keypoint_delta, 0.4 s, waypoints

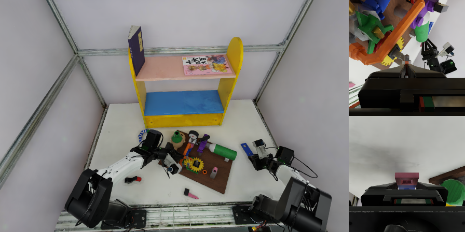R 423 830 399, -20 71 67, -96 -1 -27, 34. L 23 734 359, 87 48 9, 39 -80 45, 4. Camera 877, -1 76 65, 100 2 0

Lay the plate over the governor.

R503493503488499499513500505 L500500500498504498502496502
